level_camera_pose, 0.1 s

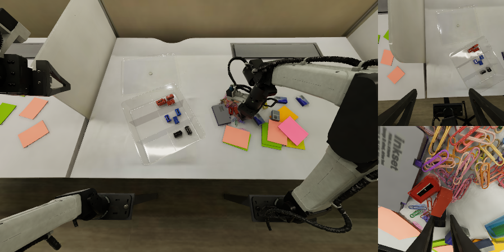R 239 540 292, 0 100 -5, 70 3 72, 29. L -340 257 222, 3 89 46, 100 -1 -4, 94. Camera 554, -1 91 41, 100 1 0
R560635323500600495570503572029 L415564305503589546600499496094

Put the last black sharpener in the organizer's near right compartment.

R560635323500600495570503572028
